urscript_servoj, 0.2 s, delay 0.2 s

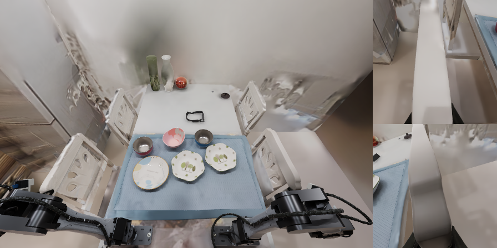R joints -89 102 50 -28 -70 -64, 166 -521 105, 94 -3 -34, -13 -96 -25, 32. L joints 90 123 94 -74 58 93, 143 602 130, 85 -12 -52, -3 -98 17, 28. Camera -118 -12 870, 68 0 -73, 0 -100 1
servoj([-1.5465, 1.7750, 0.8700, -0.4891, -1.2192, -1.1147]) # right
rq_move(168) # right
servoj([1.5695, 2.1527, 1.6469, -1.2926, 1.0105, 1.6306]) # left
rq_move(177) # left

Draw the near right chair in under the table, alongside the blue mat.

servoj([-1.5431, 1.7857, 0.8789, -0.4712, -1.2224, -1.1063]) # right
rq_move(255) # right
servoj([1.5833, 2.1062, 1.4951, -1.4063, 1.0536, 1.7858]) # left
rq_move(255) # left
